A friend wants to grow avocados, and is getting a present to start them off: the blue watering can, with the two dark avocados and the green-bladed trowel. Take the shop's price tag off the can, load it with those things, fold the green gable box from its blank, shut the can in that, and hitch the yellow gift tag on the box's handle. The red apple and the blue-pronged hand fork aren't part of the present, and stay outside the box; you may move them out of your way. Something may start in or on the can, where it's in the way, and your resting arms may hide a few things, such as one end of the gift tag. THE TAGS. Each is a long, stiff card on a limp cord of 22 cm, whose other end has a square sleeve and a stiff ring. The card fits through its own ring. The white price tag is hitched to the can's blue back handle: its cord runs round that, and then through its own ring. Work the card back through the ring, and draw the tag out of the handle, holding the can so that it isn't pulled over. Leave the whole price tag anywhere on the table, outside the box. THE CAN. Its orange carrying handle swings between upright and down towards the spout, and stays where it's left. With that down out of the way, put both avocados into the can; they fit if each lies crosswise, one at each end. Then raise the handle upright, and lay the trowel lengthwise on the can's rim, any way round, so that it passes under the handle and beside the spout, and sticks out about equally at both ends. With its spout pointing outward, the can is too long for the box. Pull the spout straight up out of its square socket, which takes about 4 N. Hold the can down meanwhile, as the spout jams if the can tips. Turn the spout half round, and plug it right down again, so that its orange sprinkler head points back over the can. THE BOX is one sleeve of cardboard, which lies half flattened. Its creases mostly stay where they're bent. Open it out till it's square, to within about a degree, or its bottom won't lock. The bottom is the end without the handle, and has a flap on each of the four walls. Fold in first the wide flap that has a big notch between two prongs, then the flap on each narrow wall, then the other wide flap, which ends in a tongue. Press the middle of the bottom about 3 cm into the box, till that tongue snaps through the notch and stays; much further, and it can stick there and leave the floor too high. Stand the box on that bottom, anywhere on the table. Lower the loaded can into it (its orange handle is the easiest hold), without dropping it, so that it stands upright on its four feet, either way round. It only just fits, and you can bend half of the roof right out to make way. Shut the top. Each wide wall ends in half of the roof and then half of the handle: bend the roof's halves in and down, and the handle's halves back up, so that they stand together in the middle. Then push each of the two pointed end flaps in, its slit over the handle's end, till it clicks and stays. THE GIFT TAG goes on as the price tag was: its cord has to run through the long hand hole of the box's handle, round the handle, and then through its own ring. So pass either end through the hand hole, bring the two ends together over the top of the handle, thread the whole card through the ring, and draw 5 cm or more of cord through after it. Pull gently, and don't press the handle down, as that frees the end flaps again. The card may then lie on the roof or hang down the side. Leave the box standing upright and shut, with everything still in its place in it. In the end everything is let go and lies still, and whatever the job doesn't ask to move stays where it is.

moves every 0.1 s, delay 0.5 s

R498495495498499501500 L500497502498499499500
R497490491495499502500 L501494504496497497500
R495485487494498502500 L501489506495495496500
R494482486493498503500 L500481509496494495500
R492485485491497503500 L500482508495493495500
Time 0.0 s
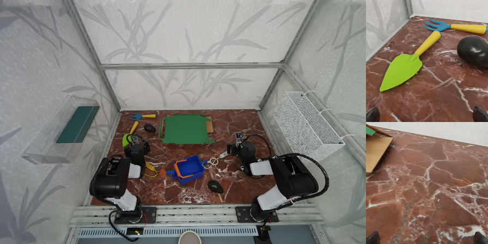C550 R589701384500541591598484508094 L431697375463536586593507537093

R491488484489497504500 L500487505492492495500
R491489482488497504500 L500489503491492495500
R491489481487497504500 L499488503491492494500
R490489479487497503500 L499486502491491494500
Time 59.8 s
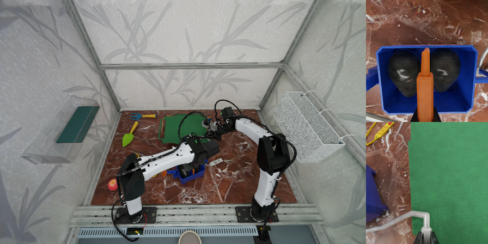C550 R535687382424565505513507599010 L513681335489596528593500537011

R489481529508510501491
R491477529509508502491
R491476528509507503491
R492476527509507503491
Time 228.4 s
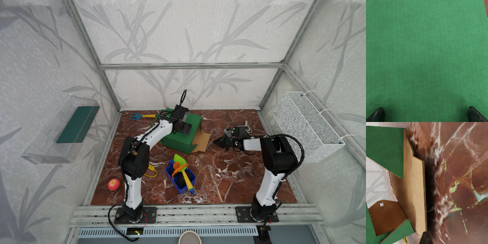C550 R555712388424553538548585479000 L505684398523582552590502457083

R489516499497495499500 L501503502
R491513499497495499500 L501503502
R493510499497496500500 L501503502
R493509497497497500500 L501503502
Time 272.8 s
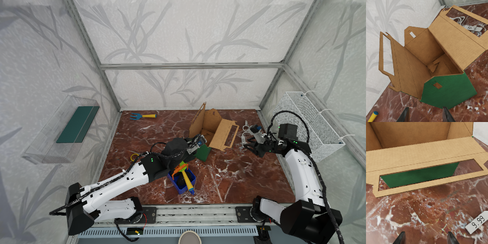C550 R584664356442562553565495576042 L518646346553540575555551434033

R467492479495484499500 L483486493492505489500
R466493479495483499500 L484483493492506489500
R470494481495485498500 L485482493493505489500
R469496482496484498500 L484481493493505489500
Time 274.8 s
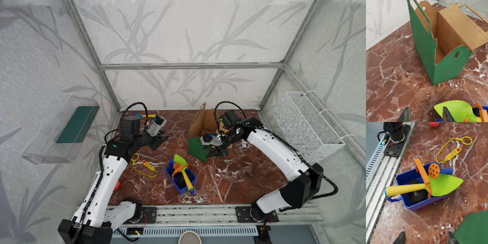C550 R527658336427566482475498597042 L485642354565551556564502423033

R476508489496483502500 L505491492503505498500
R482513486495487501500 L504491492503504498500
R490514484494491500500 L504491492503504498500
R492512485494494500500 L504491492503504498500
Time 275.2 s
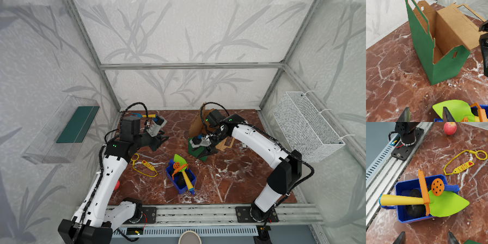C550 R516662335430565468456496590042 L485642354566551555563502423033

R494510488494496500500 L503491493503504498500
R496512490494498499500 L503491493503504498500
R498514490494499498500 L503491493503504498500
R498516490494499498500 L504491492502504498500
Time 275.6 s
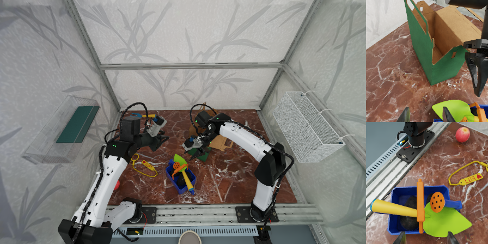C550 R508665334434564460444494583042 L485642353566550555563502422033

R498515489494499498500 L504491492502504498500
R498514490494500498500 L503491493502503498500
R498513490493500498500 L503492494502503498500
R500511491493500498500 L503492494503503498500
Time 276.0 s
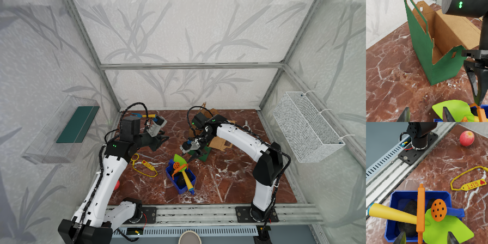C550 R506667332435563458441493580042 L485642353566550555563502422033

R501508491494500498500 L503492494503503498500
R503507492493500497500 L502492494502503498500
R503507491493500497500 L502492494503503498500
R504506491493500497500 L503492494503503498500
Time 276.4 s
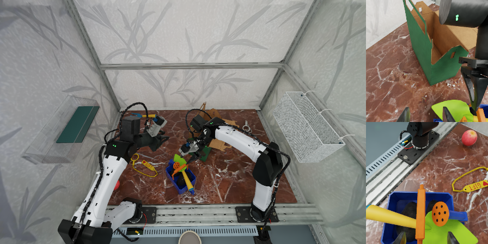C550 R504670331435563457440493580042 L486642353567550555562502422033

R504506491493500497500 L503492494502503498500
R504506491493500497500 L503492494502503498500
R504506491493500497500 L502492494502503498500
R504506491493500497500 L503492494503503498500
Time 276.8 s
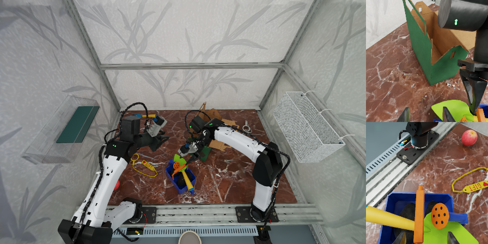C550 R503671331435563457440492580042 L486642353567550554562502422033

R504506492494500497500 L503492494503503498500
R503504494495500498500 L503492494503503498500
R502502496496500498500 L502492494503502498500
R501502497497500499500 L502492495503502498500
R501502498 L502492495503502498500
R501502498 L502492495503502498500
R501502498 L502492495503502498500
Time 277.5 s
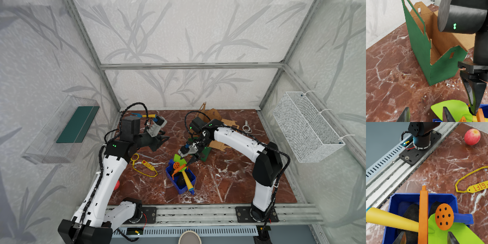C550 R504672330436562455440496580042 L486642353567550554562502421033

R501502498 L502492495502502498500
R501502498 L502493495502502498500
R501502498 L502495497
R501502498 L501496498
R501502499 L501496498
R501502499 L501497498
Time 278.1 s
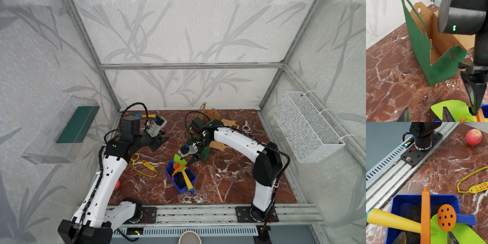C550 R504672329436562455440497580042 L486642353568550554562502421033

L501497498
L501497498
L501497498
L501497498
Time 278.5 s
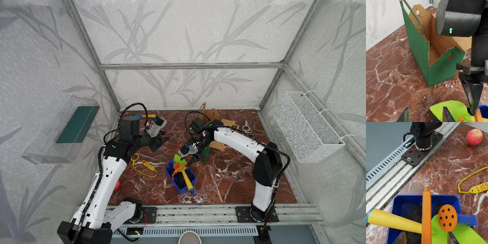C550 R504672329436561454440498580042 L486641352569549554561502421033

L501497498
L501497498
L501498499
hold
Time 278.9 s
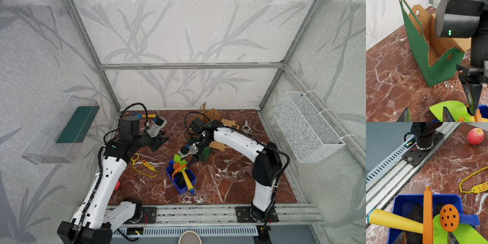C550 R504672329436561454440499580042 L486641352569549554561502421033

hold
hold
R494505495
R489510491
R487511490
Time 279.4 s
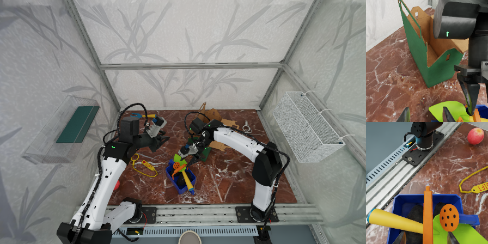C550 R504672329436561454440499580042 L486640351569548554560502420033

R486507494
R487503499504502502500
R488502501504502503500
R490501501504502502500
R491500502504502502500
R491500502504501502500
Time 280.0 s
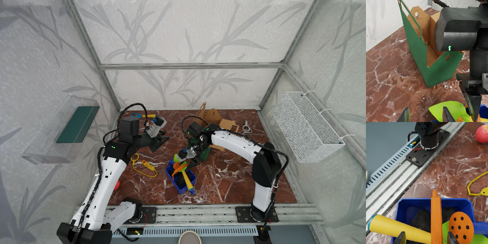C550 R502677324438562451439503579042 L486640351569548554560502420033

R491501502504501502500
R491502501504501502500
R493501502504501502500
R495500504504501501500
